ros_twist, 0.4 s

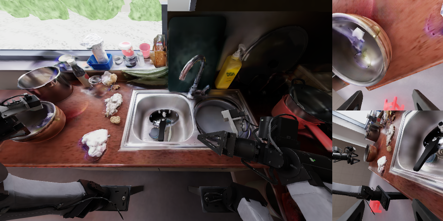R 183 -131 399, 39 85 -35, 24 -46 -85, 70. L 222 546 393, 16 22 -96, -59 -76 -27, 71. Camera 55 -3 760, 55 1 -83, 1 -100 0

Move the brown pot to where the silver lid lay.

right_twist: {linear: {x: 0.000, y: 0.000, z: 0.000}, angular: {x: 0.00, y: 0.00, z: 0.00}}
right_gripper: {position: 0.070}
left_twist: {linear: {x: 0.000, y: -0.002, z: 0.000}, angular: {x: 0.00, y: 0.00, z: 0.00}}
left_gripper: {position: 0.072}
